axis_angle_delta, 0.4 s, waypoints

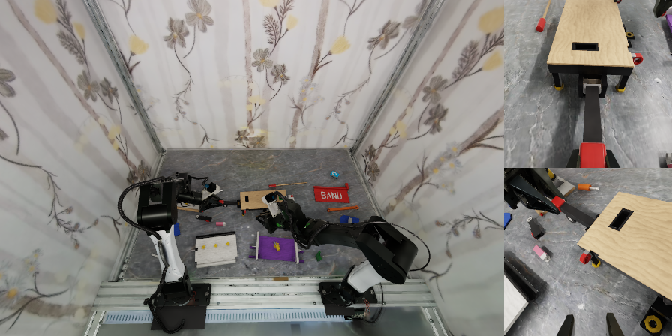R 271 12 87, 44 71 -54, 66 -67 -34, 24. L 360 197 53, 5 -89 -46, -100 -8 4, 18. Camera -127 63 893, 64 -2 -77, -1 -100 1

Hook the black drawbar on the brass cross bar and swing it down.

right position: 0.0 0.0 0.1; rotation: -0.72 -0.69 -0.03 0.3; gripper: 2.4
left position: -0.1 0.4 -2.1; rotation: 0.97 -0.17 -0.20 4.1; gripper: 1.5
